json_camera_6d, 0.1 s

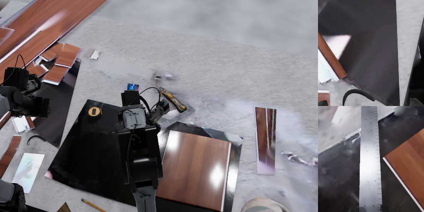R -14 89 1168, 41 23 88, 67 59 -46, 23. L -444 16 1124, 1 18 98, 100 4 -1, 82. Camera 1035, 0 -61 -79
{"right": {"position": [-0.014, 0.089, 1.168], "rotation": [0.623, -0.777, -0.088, 0.665, 0.586, -0.463], "gripper": 0.023}, "left": {"position": [-0.444, 0.016, 1.124], "rotation": [0.041, -0.982, 0.183, 0.999, 0.040, -0.013], "gripper": 0.082}}

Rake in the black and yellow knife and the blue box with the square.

{"right": {"position": [-0.024, 0.091, 1.155], "rotation": [0.664, -0.731, -0.158, 0.597, 0.646, -0.476], "gripper": 0.000}, "left": {"position": [-0.444, 0.016, 1.124], "rotation": [0.042, -0.982, 0.182, 0.999, 0.040, -0.012], "gripper": 0.082}}
